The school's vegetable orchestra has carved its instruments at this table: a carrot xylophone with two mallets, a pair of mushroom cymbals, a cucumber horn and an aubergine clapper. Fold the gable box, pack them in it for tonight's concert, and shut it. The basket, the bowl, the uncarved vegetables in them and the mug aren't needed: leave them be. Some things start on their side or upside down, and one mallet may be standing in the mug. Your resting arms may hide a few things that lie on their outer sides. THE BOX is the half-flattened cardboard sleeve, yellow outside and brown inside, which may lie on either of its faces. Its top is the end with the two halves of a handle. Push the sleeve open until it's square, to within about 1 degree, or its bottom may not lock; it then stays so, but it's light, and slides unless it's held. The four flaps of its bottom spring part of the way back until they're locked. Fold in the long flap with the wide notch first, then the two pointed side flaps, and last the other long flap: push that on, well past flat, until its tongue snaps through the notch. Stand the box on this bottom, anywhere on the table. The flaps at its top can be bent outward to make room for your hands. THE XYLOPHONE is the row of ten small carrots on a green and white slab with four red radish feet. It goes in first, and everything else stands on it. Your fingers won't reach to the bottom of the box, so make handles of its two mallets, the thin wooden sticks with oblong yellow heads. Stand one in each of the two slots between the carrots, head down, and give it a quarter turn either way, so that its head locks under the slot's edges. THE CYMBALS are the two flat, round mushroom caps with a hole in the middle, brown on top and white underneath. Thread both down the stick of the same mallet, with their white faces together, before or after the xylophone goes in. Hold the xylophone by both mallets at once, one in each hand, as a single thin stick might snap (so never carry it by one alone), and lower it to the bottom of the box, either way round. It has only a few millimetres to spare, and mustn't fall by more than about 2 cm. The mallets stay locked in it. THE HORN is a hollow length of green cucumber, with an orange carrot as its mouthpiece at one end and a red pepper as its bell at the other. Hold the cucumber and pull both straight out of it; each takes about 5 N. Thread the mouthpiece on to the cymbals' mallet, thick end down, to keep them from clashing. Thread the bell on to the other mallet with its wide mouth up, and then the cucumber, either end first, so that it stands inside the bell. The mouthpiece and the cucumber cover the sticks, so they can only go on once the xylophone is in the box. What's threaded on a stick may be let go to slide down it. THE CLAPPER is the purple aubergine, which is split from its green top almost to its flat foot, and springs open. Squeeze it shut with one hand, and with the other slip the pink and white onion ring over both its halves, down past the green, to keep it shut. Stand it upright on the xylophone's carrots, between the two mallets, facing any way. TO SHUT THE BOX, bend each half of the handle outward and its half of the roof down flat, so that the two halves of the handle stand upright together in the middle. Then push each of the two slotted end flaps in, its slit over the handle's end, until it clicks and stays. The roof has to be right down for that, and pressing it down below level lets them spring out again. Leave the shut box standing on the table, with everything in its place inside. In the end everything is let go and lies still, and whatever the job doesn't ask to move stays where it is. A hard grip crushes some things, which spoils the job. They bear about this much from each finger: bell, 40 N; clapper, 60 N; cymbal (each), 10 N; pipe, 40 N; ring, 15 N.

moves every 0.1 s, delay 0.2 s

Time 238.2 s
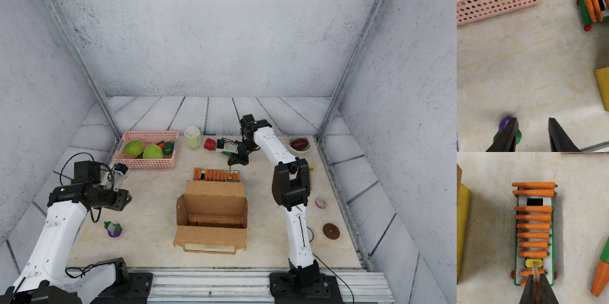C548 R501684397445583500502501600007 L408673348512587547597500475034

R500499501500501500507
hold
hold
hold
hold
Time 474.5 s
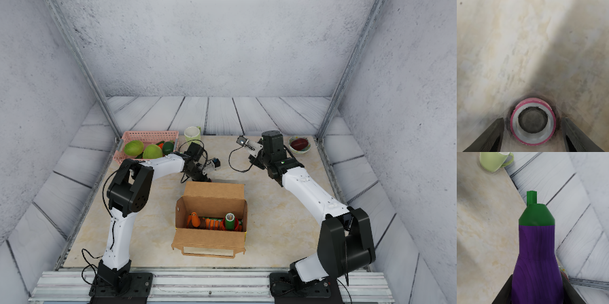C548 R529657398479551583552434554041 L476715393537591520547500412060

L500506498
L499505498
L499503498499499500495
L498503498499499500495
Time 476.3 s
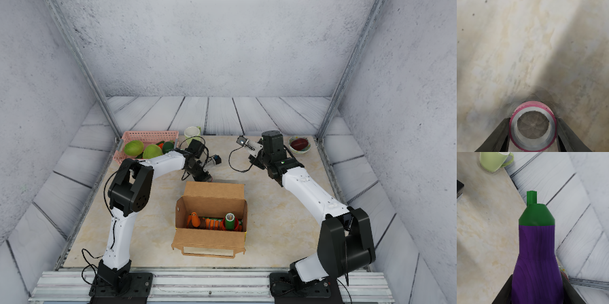C548 R529657398479551583552434554041 L478709397537590521549501413047

L495453495497500491500
L498442494498500488500
L502430496501500484500
L503423497502500482500
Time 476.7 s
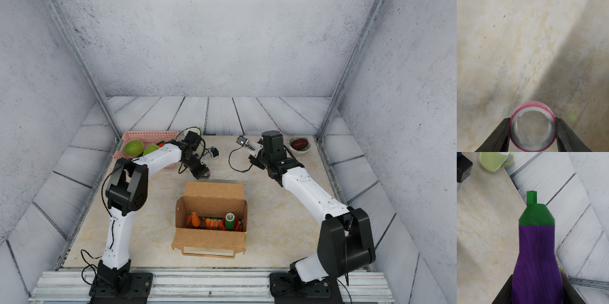C548 R529657398479551583552434554041 L475702397540590517550494414047

L502423496502500481500
L502425495501500481500
L502428493500500482500
L502428491500500482500
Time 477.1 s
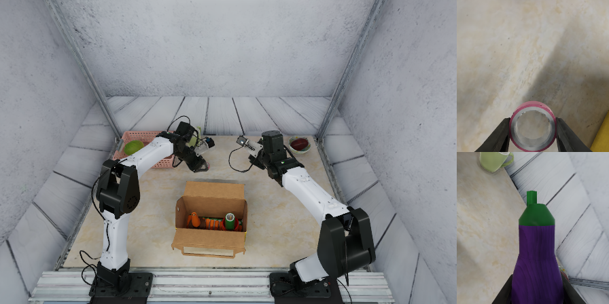C548 R529657398479551583552434554041 L475686397552584518550487414047

L502426490501501482500
L501425489501501482500
R488500498502498504500 L501425489501501481500
R476501496504495509500 L500425487501502482500
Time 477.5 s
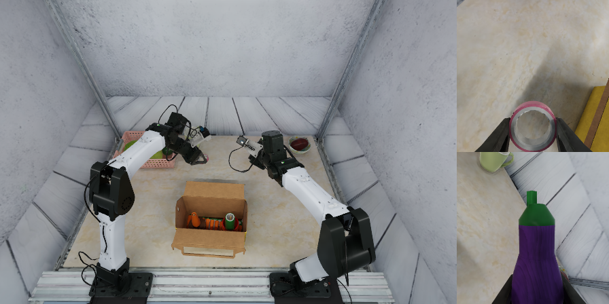C548 R529657398479551583552434554041 L475671396562576517549479415047

R467501495506494513500 L500427486501502482500
R465500495507493516500 L500426485501503482500
R465494497508494518500 L499426484501503482500
R466490499509494520500 L499426484501503482500
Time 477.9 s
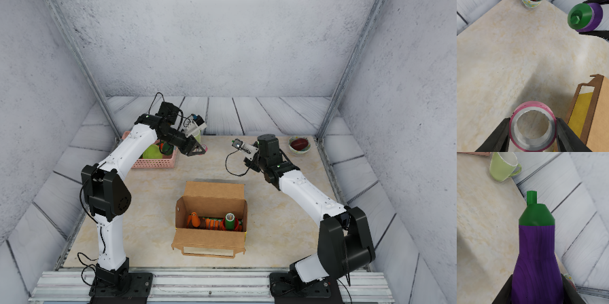C548 R521660395471548582553436556041 L475656395572567516546472416047

R461490498509493522500 L499444485501503486500
R456492497508491524500 L500463486500502490500
R466495499506493519500 L500478488499502494500
R467498500505493519500 L499480490500502495500
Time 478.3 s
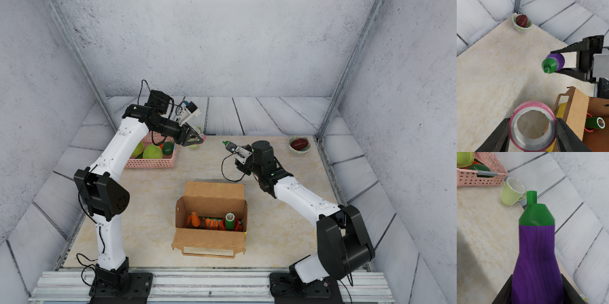C548 R509658393457536583559442556041 L475643394579559516542467415047

R470498500504493518500 L499480491502502496500
R469499499504493518500 L499479493503502496500
R477499499503494513500 L499480495503501496500
R481499499502495512500 L498482496503501497500
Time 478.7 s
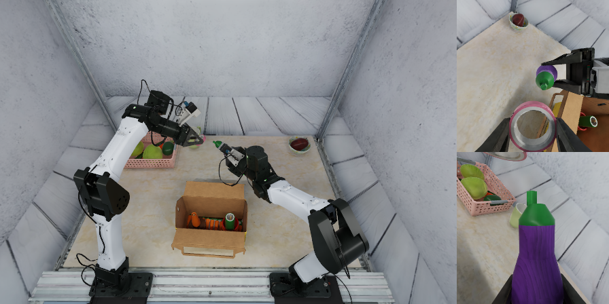C548 R499658393445525580563450559041 L476642392580558514540464416047

R484498500502496511500 L498488497503500498500
R484501499501496510500 L499494498
R485505498500496508500
R487506499500496507500 L501504502
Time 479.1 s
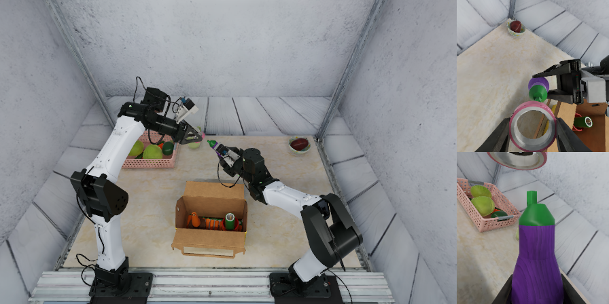C548 R494657392440517578565454561041 L475637391582555515539466414047

R489506499500497507500 L501507504
R489506499500497507500 L501507504
R489506498500497506500 L501507503
R491506499500497505500 L501506503
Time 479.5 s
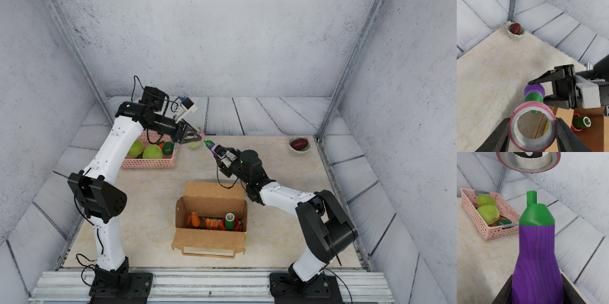C548 R490657392436513576565457562041 L475636391582554516539466414047

R495506500499498504500 L500504502
R498507500499499503500 L500502502
R499507500 L500502501
R499508501 L500503501
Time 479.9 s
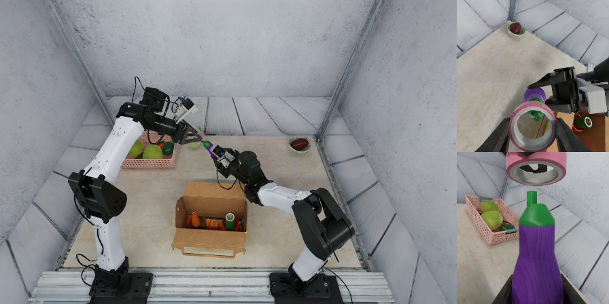C548 R488656391434511574565458564041 L475637391582555516539466414047

R500509501 L500503501
R500509501 L500502501
R500505500 L500503501
L500502501
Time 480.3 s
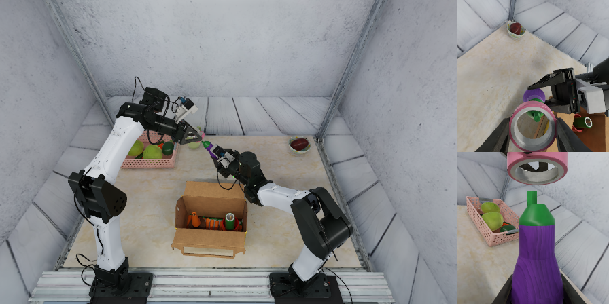C548 R488658391434511574565460564041 L475637391582555516539466414047

L500502501
L500502501
L500502501
L500502501
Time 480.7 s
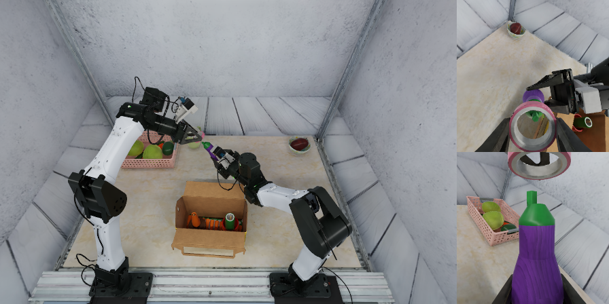C548 R488658391434510574565460564041 L475637391582555516539466414047

L500502501
hold
hold
hold
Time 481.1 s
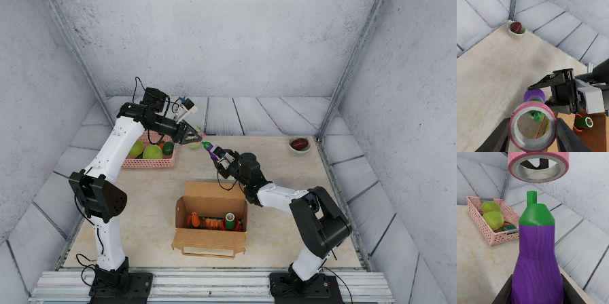C548 R488658391434510574565460564041 L475638391582555516539466415047

hold
L505503496501500503500
L511507493501500506500
L513511493501500506500
L513513494501500504500
L508513497
